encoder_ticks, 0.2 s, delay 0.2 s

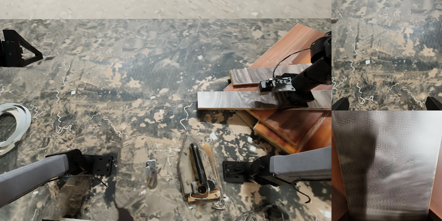R joints -21 102 76 -72 2 -109, 267 -415 74, -15 4 -99, 99 -2 -15, 76. L joints 13 75 99 -85 7 10, 266 359 307, 48 0 -88, 2 -100 1, 92. Camera 61 -12 566, 29 4 -96, 4 -100 -3
1813,3207,2909,1229,2066,808,76,2193,2902,3175,1079,2125,2159,92

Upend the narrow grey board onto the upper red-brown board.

1816,3195,2899,1216,2080,801,34,2193,2902,3175,1079,2125,2159,92
